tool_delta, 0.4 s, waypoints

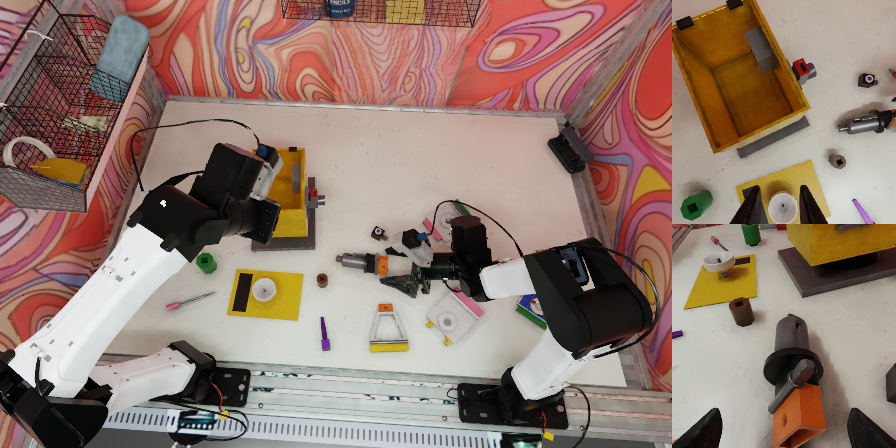R 111 811 340, -91 38 16, 22 11 97, 74. L -126 621 364, 24 82 53, 92 -1 -40, 25. Camera 853, 0 88 48, 100 0 0

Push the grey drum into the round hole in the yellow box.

R500505501498500499499 L500500500500500500501
